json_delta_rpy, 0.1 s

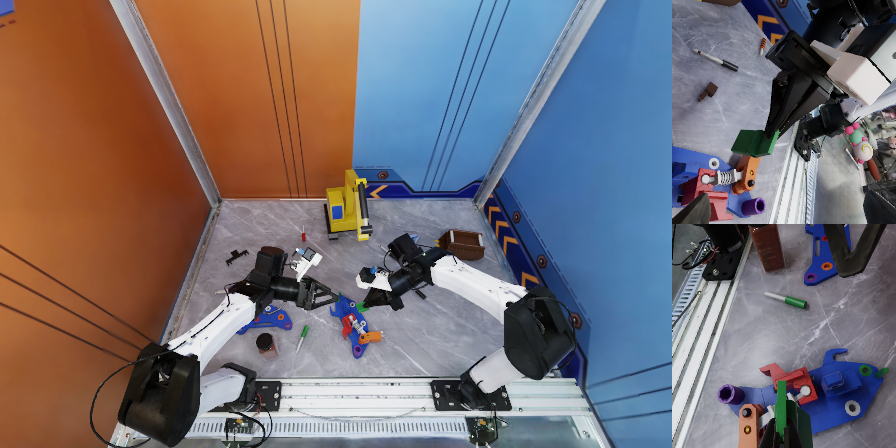R 203 -32 139, -23 75 -62, 97 15 -18, 5. L 208 71 189, 0 -96 -28, -60 -22 77, 90. Camera -128 55 874, 65 0 -76, 0 -100 0

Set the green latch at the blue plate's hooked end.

{"right": {"position": {"x": -1.4, "y": 1.8, "z": 6.2}, "rotation": {"roll": 3.3, "pitch": -4.9, "yaw": 3.2}, "grip": 0.00}, "left": {"rotation": {"roll": 0.1, "pitch": -0.2, "yaw": 0.0}, "grip": 0.95}}
